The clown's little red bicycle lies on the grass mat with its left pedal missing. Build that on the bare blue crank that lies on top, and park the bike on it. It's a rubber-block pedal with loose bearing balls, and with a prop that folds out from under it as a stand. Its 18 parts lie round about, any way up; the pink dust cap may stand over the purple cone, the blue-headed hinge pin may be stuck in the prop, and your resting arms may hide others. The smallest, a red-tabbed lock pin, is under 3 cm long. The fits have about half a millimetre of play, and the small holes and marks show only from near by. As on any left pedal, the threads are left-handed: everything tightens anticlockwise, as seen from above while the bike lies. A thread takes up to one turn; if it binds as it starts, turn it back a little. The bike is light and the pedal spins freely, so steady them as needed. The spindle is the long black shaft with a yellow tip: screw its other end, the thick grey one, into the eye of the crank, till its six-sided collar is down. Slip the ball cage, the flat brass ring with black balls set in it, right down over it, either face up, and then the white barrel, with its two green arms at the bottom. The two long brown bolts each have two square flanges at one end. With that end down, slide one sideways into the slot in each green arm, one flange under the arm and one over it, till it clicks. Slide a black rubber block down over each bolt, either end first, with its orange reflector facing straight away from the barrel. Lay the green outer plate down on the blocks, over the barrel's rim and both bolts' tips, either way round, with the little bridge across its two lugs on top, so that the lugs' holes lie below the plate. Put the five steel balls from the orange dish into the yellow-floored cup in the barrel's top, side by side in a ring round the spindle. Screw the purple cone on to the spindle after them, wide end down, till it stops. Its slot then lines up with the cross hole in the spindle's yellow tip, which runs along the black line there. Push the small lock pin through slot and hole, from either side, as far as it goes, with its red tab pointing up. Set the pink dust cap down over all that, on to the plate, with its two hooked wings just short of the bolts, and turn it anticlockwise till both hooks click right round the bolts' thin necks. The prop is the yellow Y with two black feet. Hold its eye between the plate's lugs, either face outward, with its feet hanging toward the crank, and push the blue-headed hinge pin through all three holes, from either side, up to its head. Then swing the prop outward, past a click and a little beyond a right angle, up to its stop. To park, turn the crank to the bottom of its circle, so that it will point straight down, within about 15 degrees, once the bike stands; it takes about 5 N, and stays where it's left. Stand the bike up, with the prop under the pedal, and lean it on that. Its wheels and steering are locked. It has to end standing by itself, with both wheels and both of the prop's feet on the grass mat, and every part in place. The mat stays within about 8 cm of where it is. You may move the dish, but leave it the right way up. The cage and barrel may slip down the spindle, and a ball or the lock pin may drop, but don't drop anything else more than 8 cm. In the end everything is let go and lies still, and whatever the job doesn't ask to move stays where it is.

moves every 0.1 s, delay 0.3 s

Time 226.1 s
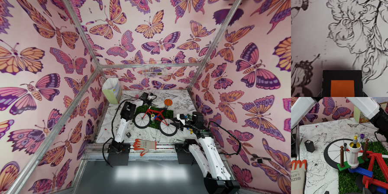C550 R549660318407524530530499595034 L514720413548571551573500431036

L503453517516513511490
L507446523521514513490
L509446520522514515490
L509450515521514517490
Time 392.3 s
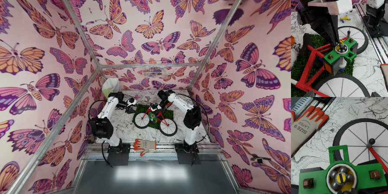C550 R517673341439568459445501584009 L482655343590541489487500401059

R500497497
R500497497
R500498499
hold
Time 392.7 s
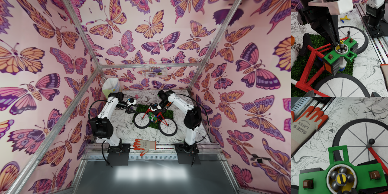C550 R517673341439568460446501584009 L482655343590541489487500401059

hold
hold
hold
hold
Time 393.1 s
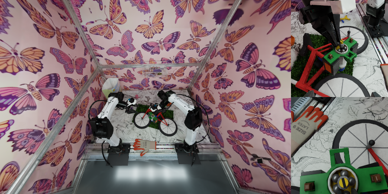C550 R517672340439569461446500584009 L482655343590541489487500401059

R501499500500500500507
R501500500499500500507
R501500500499500500505
hold
hold
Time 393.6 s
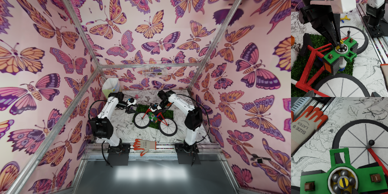C550 R517672340439569461446499584013 L482655343590541489487500401059

hold
hold
hold
hold
hold
